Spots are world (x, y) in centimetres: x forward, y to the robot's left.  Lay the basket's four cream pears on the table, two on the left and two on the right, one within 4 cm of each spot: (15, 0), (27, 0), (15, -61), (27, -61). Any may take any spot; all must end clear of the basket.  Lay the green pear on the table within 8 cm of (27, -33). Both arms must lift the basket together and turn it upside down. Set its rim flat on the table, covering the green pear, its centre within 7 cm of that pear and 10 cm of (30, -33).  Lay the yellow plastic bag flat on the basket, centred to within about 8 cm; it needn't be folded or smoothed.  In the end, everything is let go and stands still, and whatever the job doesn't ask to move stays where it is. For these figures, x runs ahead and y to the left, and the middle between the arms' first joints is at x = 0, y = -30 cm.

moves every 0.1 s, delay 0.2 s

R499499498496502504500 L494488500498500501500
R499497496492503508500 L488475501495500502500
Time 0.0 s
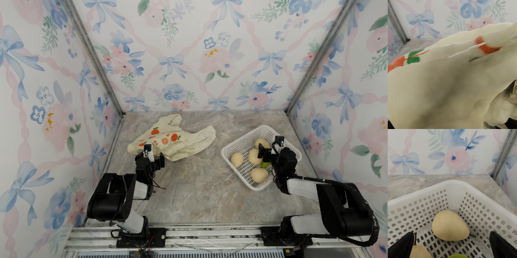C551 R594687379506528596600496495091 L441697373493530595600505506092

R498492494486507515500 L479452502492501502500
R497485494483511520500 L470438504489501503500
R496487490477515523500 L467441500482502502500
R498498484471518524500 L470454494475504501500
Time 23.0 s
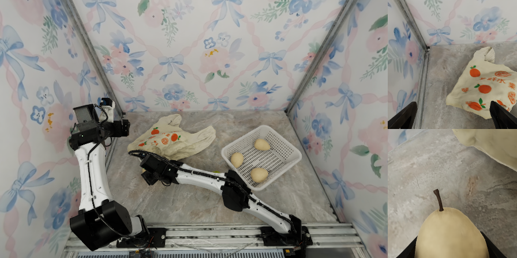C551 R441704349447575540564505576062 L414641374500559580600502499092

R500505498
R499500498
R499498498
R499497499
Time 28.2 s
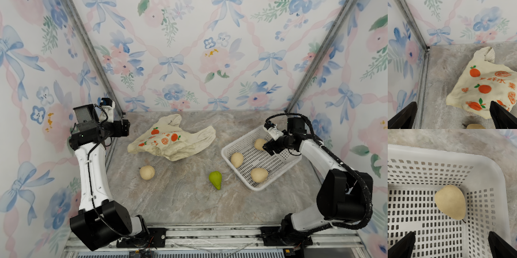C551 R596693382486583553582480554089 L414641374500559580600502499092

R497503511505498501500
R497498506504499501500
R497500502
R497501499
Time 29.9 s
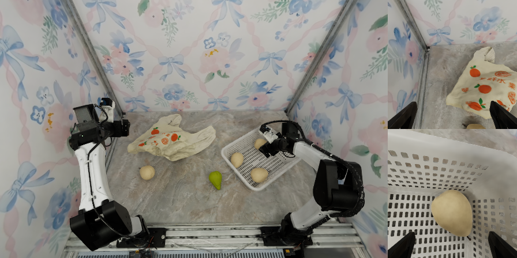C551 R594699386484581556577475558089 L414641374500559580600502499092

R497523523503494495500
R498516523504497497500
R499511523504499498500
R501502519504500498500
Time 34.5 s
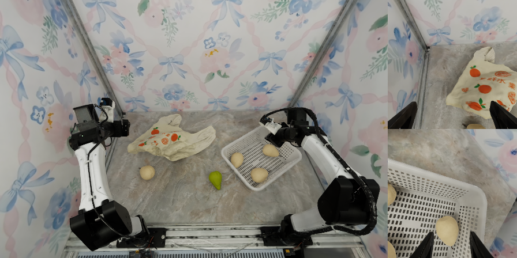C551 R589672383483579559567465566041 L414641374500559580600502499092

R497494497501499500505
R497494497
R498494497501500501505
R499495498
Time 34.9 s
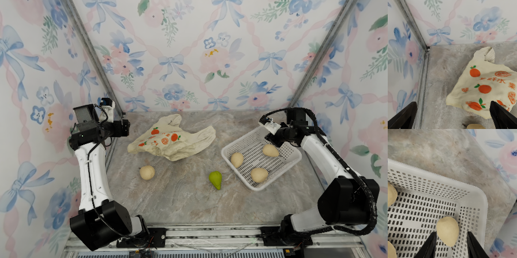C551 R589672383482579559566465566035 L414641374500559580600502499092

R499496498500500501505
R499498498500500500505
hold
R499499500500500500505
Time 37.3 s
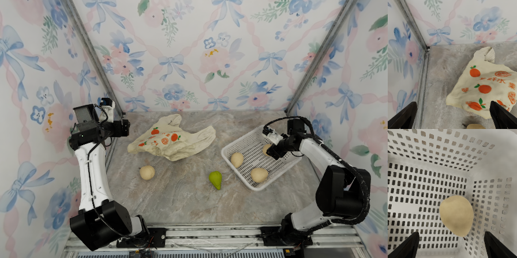C551 R600692377490588546572475565079 L414641374500559580600502499092

R503509498
R501504499
hold
hold
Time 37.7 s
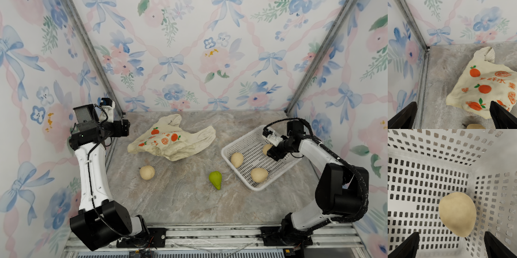C551 R601696376491589544572476565079 L414641374500559580600502499092

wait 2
R501513505
R502526511499501500500
R501536515
R500537518
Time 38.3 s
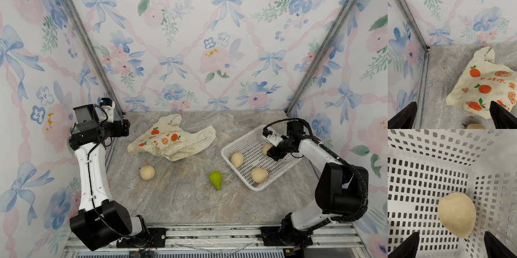C551 R601697377491590544572476565079 L414641374500559580600502499092

R499527518
R497520517
R497512511
R497504508
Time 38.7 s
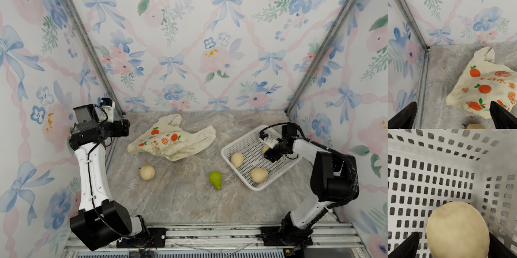C551 R602710381492591541572477565079 L414641374500559580600502499092

R496499505
R497498504
R497499503
R497499502
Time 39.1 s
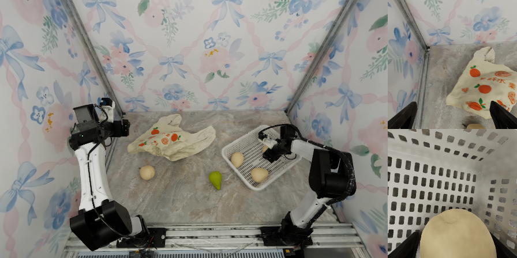C551 R602712383492590542572476565079 L414641374500559580600502499092

R498500501
hold
hold
hold
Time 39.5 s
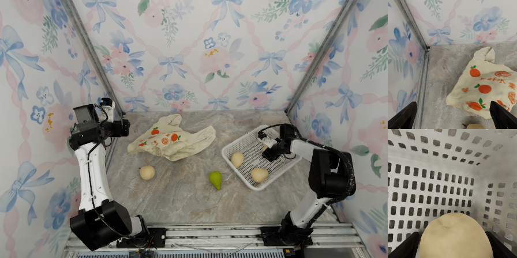C551 R602711384492590544573475564079 L414641374500559580600502499092

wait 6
R499500499499500500495
R499500499499500500495
R500500499499500500490
R500500499500500500490
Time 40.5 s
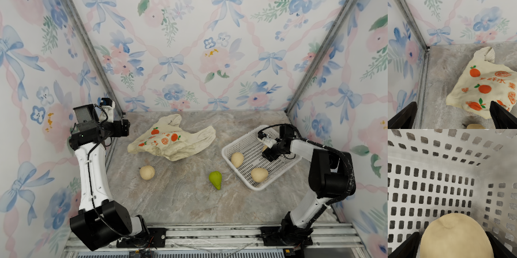C551 R601711384492590543573476564075 L414641374500559580600502499092

R501500499500500500490
R501500500500501500490
R501500500500500500490
R501499500500500500490
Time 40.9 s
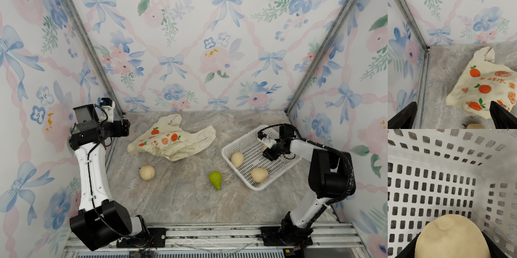C551 R601711383492590543573476564061 L414641374500559580600502499092

R500499500500500500490
R500499500500500500490
R500499500500500500495
R500499500500500500495
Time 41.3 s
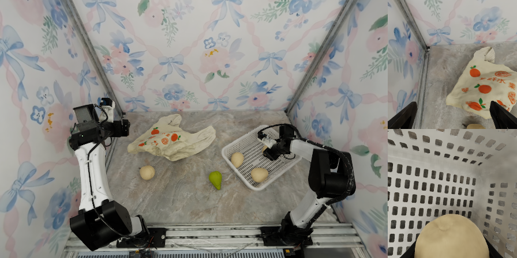C551 R601711383492590543573476564057 L414641374500559580600502499092

R501486497500500500495
R501473493500500500505
R502449488
R502428486
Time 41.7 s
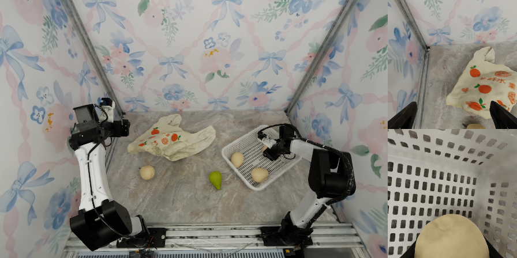C551 R601711383492590542573477564057 L414641374500559580600502499092

R503410485504500499500
R503408480503500500500
R490420471501496500500
R477433464498493500500
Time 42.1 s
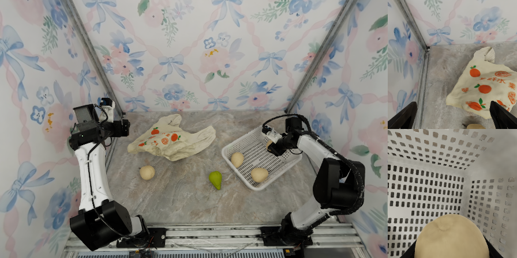C551 R602688380493589545574475563057 L414641374500559580600502499092

R454456460498487500500
R435471461499482500500
R426484463500479500500
R426493466501479500500
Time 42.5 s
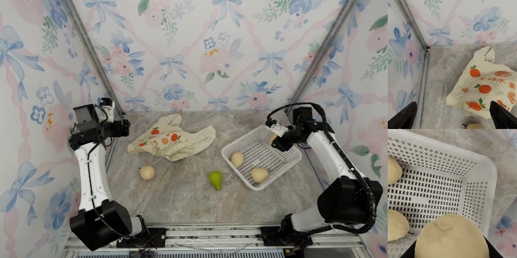C551 R591671371488589544566474571057 L414641374500559580600502499092

R428497469501480501500
R429497471502480501500
R429494473504481502500
R429493474505481502500
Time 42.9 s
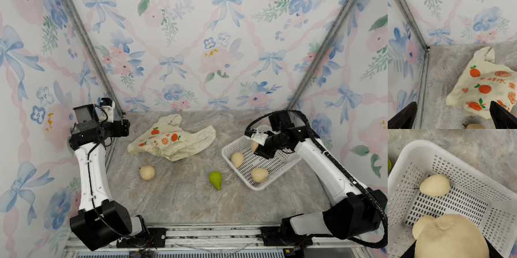C551 R568670361478590538547476585057 L414641374500559580600502499092

R428492476506482503500
R427491480506482504500
R425491484506484505500
R422489487506485506500
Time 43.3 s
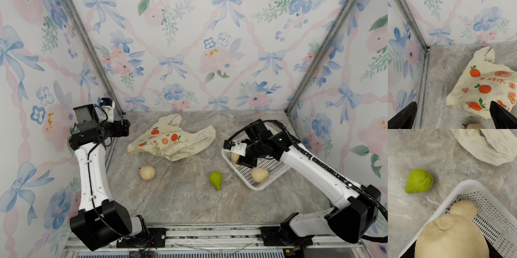C551 R544671349469590531523476594057 L414641374500559580600502499092

R420486487506487507500
R419484486506488508500
R418485485506489508500
R419487484505490508500
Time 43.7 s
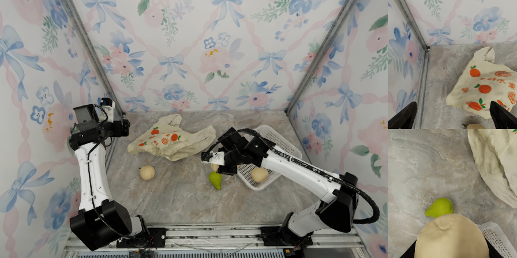C551 R516672340461589524502475597057 L414641374500559580600502499092

R418491484505492508500
R418494484504493508500
R419500484504495509500
R419505483503495509500
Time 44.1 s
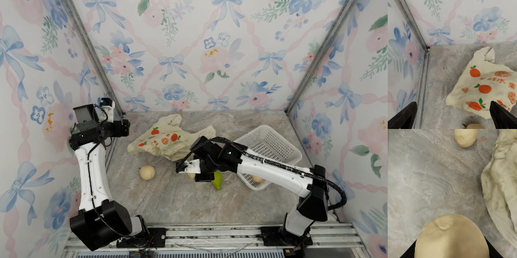C551 R491672331456588519489473596057 L414641374500559580600502499092

R421511483503496509500
R420515484502497509500
R422518484502498509500
R422520483502499509500
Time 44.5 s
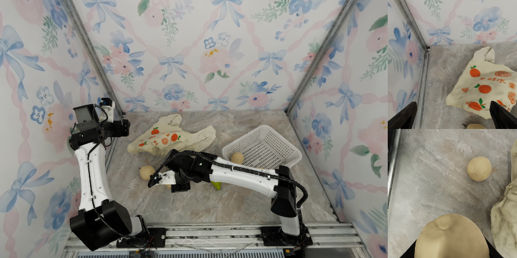C551 R467680323452586516483473595057 L414641374500559580600502499092

R432525486502500507500
R441531489501500505500
R462538496500501501500
R478543501500502498500
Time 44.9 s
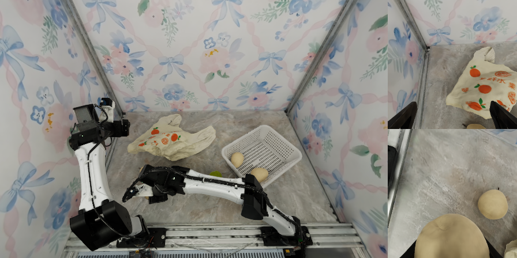C551 R447690317448584515481472594057 L414641374500559580600502499092

R491538503500502497500
R492528504
R491516503
R490512503501501504500
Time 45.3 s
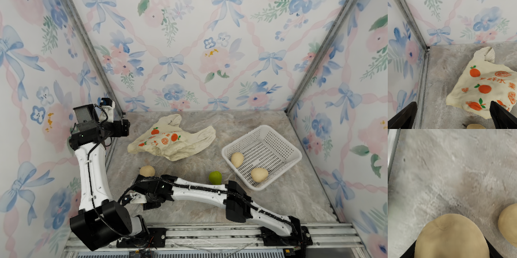C551 R442707316454587514480474595057 L414641374500559580600502499092

R491509503501501504500
R491504503501501504500
R492502503501501503500
R492501503501501503500
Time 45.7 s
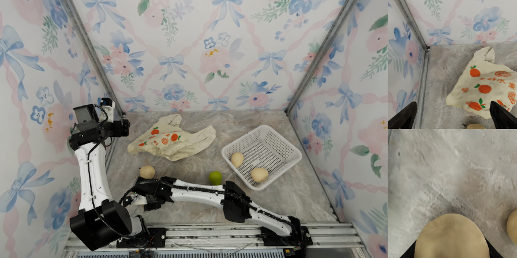C551 R441709316453587514480474595057 L414641374500559580600502499092

R493501503501501503500
R492499502501501503500
R492496503501501504500
R494496502501500503500
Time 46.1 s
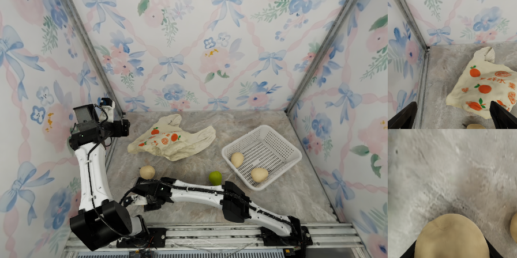C551 R441710316453587514480474595057 L414641374500559580600502499092

R496497501
R498498501
hold
hold
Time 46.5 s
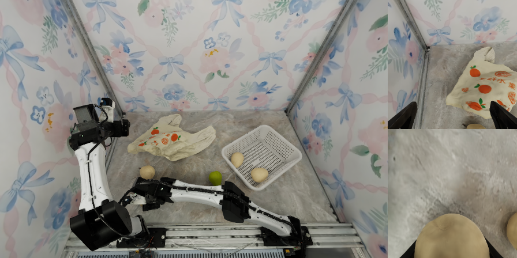C551 R439710317451586515481473595057 L414641374500559580600502499092

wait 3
R501503500
R501506500
R501508500
R501510500
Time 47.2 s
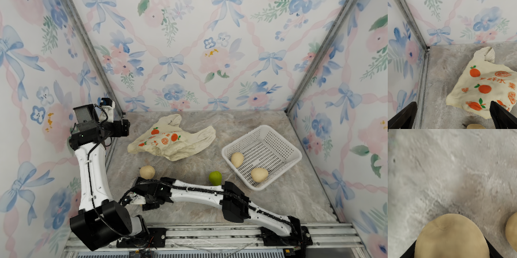C551 R439709317450586515482473595057 L414641374500559580600502499092

R503512499500500499528
R503512499500500498528
R504509499500500498518
R503502499
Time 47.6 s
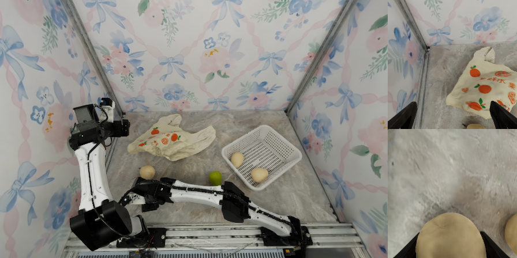C551 R438710317450585515482473594075 L414641374500559580600502499092

R507488498
R511475496
R518453494
R525430493
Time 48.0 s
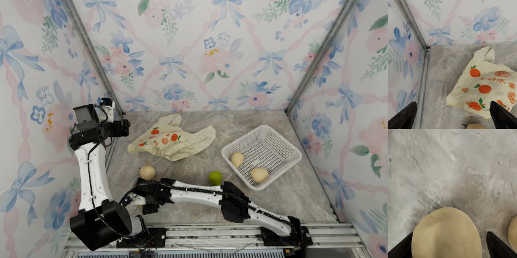C551 R439711317450585515482473594084 L414641374500559580600502499092

R540417495498504501500
R552415498496509502500
R570431504493515501500
R578450509491520500500
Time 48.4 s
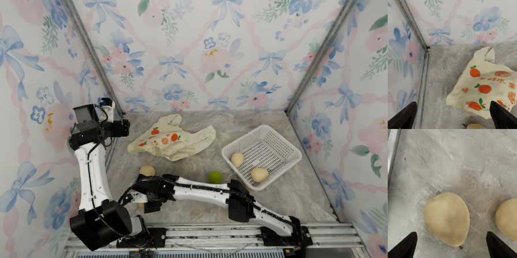C551 R445699316452586515482474595084 L414641374500559580600502499092

R585468515489525499500
R583473516489527501500
R582475514489528502500
R581474512490529504500
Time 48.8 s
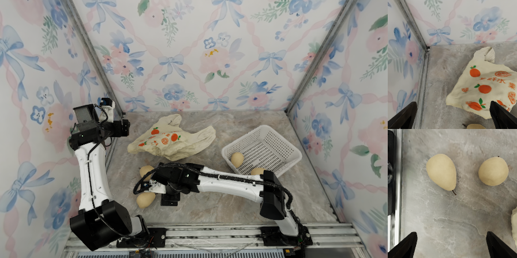C551 R469684319457589517500481598084 L414641374500559580600502499092

R582478512490531504495
R584485511490532504495
R586492510490533503493
R587497508489534502500
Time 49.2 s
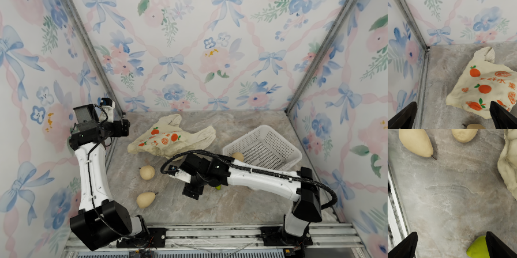C551 R497678325461590521532492594080 L414641374500559580600502499092

R587499507489536502494
R587501506489538502500
R586502504489539502495
R583503503489540502500
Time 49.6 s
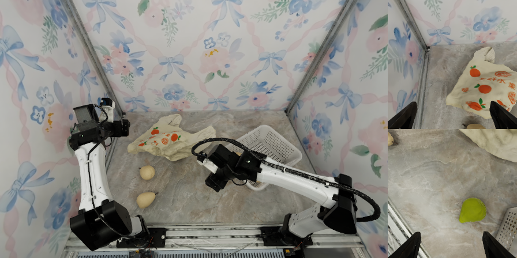C551 R523677331467590527564501577073 L414641374500559580600502499092

R579504501489540502495
R576506499489539502500
R572507496490539502495
R568507495490539502500
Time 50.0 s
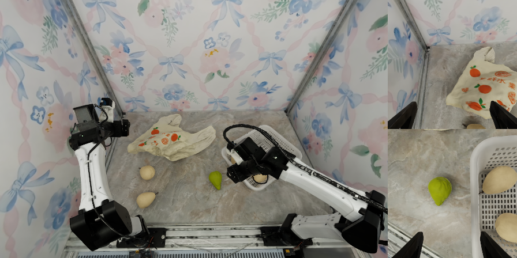C551 R547676337476592533590508543067 L414641374500559580600502499092

R564507493491538503500
R562507494491539503500
R560508493492539504495
R557507493492538504495
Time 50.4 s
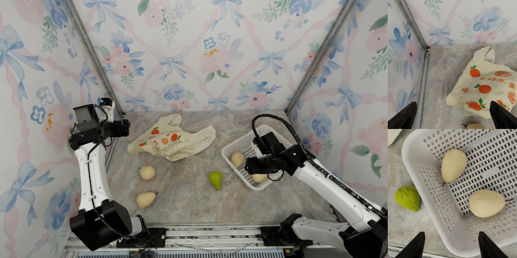C551 R565676340486593535599512507065 L414641374500559580600502499092

R555506492493538505495
R554506492493538505500
R552505492494538506500
R550504494494538506500
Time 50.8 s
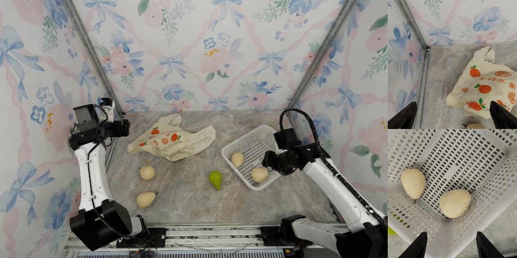C551 R584677343498594534592515465059 L414641374500559580600502499092

R547505497495536506495
R544505500497534506495
R532512500498525505500
R522517502499518504500
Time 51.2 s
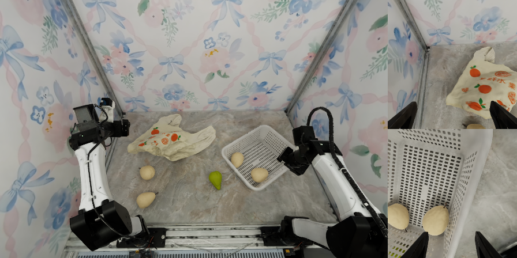C551 R604679345508596527567515427054 L414641374500559580600502499092

R509513502500509503500
R502510498500505502500
R498507494500502502500
R497505492
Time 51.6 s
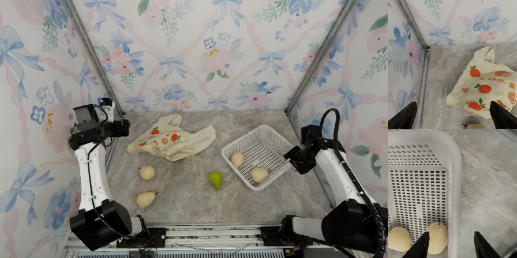C551 R609682347510596526556516419054 L414641374500559580600502499092

R497505491
R497504491
R498502492
R499499495
